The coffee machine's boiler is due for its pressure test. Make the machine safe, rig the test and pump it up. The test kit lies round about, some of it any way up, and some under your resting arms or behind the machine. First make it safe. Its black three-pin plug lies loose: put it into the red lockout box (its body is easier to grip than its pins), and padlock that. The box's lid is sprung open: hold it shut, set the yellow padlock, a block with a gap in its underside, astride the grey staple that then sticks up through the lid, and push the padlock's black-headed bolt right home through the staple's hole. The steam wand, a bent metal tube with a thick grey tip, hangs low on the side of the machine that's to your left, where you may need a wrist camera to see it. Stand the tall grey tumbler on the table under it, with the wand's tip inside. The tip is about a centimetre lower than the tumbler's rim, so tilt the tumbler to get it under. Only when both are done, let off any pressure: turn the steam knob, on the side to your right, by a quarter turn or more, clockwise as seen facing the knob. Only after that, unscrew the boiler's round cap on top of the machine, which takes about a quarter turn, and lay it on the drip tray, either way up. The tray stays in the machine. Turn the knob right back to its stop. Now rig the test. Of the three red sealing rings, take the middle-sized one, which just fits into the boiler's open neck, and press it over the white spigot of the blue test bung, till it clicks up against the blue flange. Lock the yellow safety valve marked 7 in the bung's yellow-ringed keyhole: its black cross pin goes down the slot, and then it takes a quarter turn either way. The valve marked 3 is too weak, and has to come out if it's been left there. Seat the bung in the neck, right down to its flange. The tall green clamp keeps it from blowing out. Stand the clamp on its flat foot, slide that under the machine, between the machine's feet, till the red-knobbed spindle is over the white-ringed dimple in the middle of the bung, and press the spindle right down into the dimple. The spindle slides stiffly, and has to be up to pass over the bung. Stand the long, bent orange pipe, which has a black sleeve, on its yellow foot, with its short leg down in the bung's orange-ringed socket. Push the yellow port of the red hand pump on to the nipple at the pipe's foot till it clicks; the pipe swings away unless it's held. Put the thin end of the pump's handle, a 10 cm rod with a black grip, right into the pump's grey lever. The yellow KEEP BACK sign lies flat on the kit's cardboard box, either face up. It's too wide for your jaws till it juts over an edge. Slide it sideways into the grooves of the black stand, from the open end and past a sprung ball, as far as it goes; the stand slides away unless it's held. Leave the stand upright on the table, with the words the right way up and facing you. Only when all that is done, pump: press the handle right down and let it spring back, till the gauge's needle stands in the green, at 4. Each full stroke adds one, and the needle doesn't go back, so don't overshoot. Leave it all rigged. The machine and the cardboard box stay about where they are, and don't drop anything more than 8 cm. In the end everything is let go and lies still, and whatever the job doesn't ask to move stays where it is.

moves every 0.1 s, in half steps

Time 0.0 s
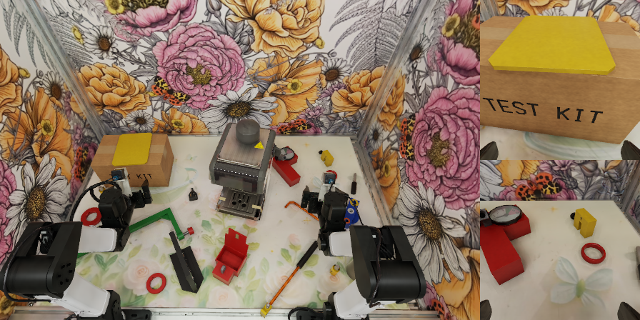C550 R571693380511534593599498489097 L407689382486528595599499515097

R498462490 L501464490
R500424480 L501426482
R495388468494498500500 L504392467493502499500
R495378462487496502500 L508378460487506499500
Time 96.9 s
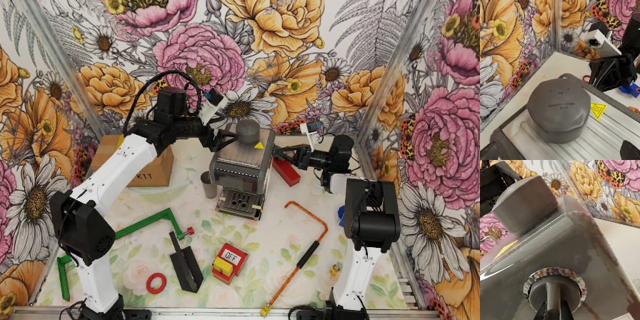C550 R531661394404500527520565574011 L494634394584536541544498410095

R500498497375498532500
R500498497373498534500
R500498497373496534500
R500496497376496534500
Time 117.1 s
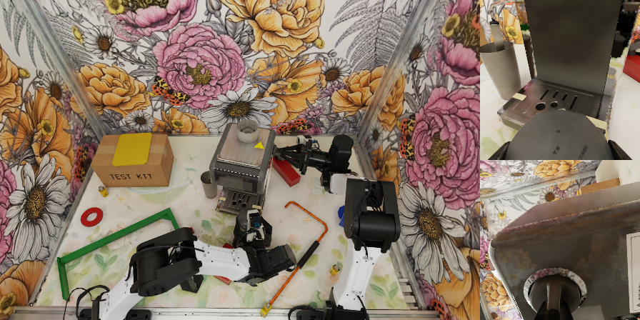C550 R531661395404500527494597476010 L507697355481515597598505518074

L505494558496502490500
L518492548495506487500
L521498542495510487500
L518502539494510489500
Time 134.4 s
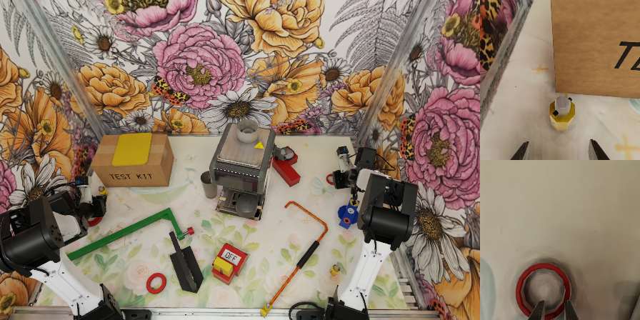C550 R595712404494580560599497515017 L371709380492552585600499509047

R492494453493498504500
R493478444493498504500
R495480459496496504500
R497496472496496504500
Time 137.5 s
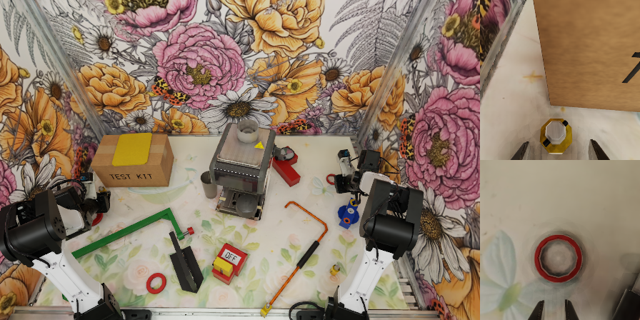C550 R594709397491581557599500516017 L371712386493553584600499509047

L492510528
L493508527
L493504524
L492504520
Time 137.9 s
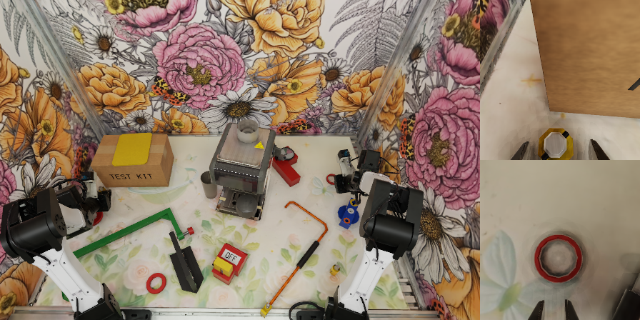C550 R594709397491581557599500516017 L371713388493553585600498509047

L492504517501500501460
L493506516501500501460
L495506514501500501473
L496508513501500501479
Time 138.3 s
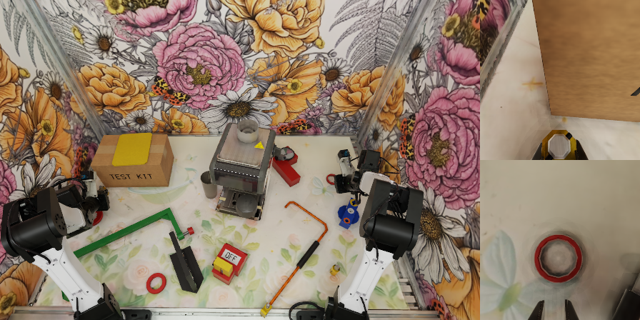C550 R594709397491581557599500516017 L370713389493552585600499509022

L496506510501500501479
L499506504500500500479
L500506500
L501506499
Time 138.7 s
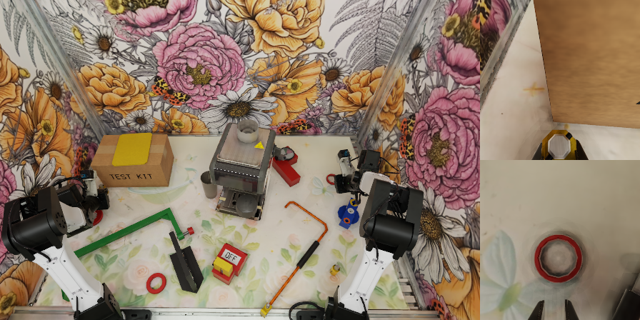C550 R594709397491581557599500516017 L370713390493551586600499509022

L501506499
L501506499
L501506499
L501506499
L500506497
L501506496
L501506496
L501506496
L501506496
L501506496
L501506496
R501466484 L501476493
R499430469 L501448490
R490410449504508498540 L503420486
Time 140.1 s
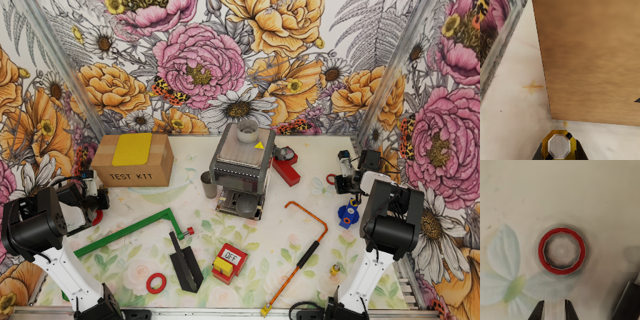C550 R593707395491583555599501516026 L371712389494554584600498509022

R485396438513516495540 L500392489
R473420424515526495528 L498386490506496503490
R466456414513534498507 L500394492506492500490
R472482440510530498500 L498422493506492500490
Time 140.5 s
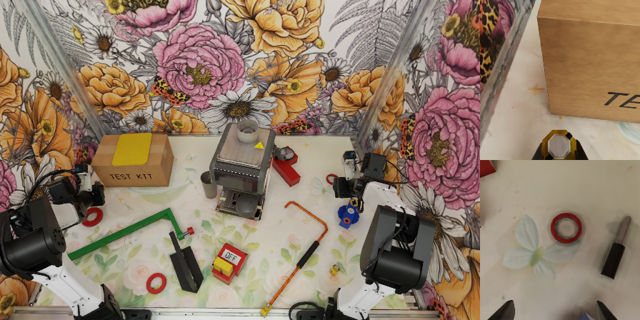C550 R589695382499580560600498505062 L371701386493556582599496511022

R474478450514532497500 L507446484500488494490
R478466451521538495500 L514458477496482490490
R482468458518532495500 L512458481500484492490
R481460454521536495500 L512458476500480492490
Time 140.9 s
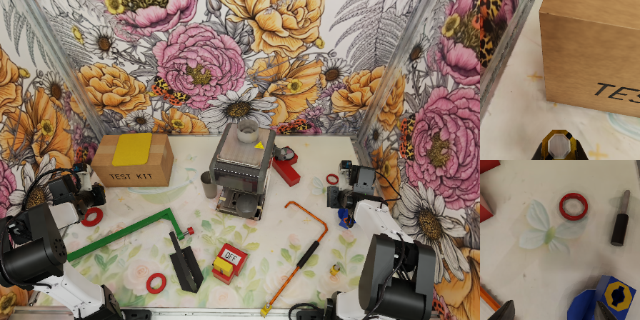C550 R584693373508577564600497492062 L374699382490562578598492519022

R483460451524540495500 L512468467497478489490
R485474449518536495500 L512472470496480490490
R486474442521540495500 L515472467495478487490
R490476438521546495500 L518472464495476487490
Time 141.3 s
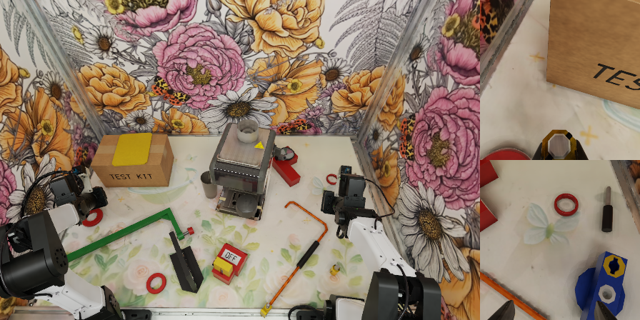C550 R580689367517572567598496480062 L376700378488567573595487528022

R492488445517538497500 L515472470498480490490
R503492448520538497500 L516474466497478489490
R514502447518540495500 L516476463494474486490
R519518449520538494500 L523478456491472483490
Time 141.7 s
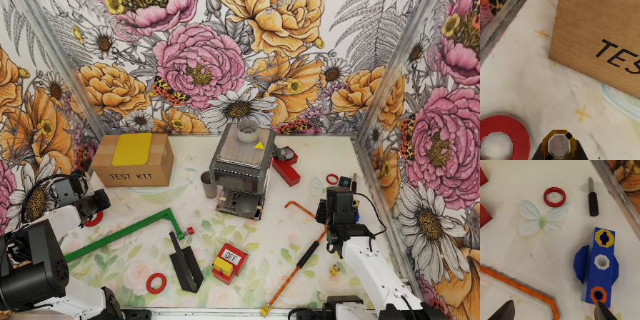C550 R577689357530566569593496464062 L380699372485574566590482540022

R527518460523536494500 L524478451490470482490
R549532481527530492500 L524482449488468480490
R559540499530524492500 L524486446487466479490
R558536512531518494500 L524486446485466480490
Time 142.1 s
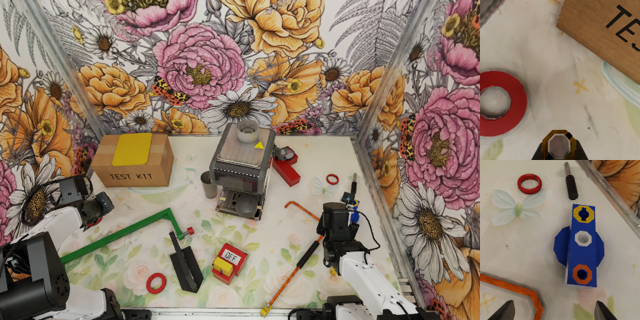C550 R582699351540563567588495452062 L385700364485582556581478554022

R556522523532512492500 L524486446485466480490
R544508532534506491500 L524482449488466480490
R540504533535502492500 L523480450488466480490
R525490529530498492500 L523476453490466482490
